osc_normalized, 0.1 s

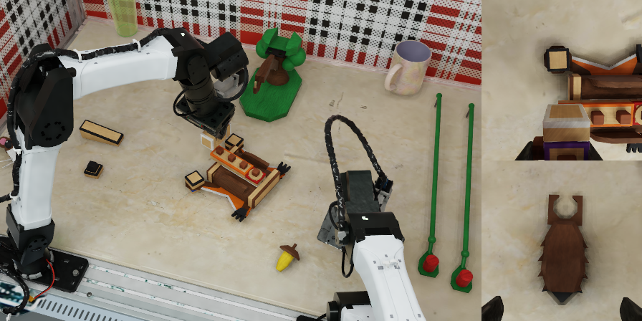R 183 -293 72, 52 -11 -85, -22 -97 -1, 94. L 329 42 127, 22 -9 -97, -37 -93 0, 42. Camera -397 -216 952, 62 17 -77, 27 -96 0

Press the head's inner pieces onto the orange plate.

[-0.002, -0.002, 0.000, 0.000, 0.000, 0.000, -0.99, -0.003, -0.009, -0.016, 0.000, 0.000, 0.000, 1.00]
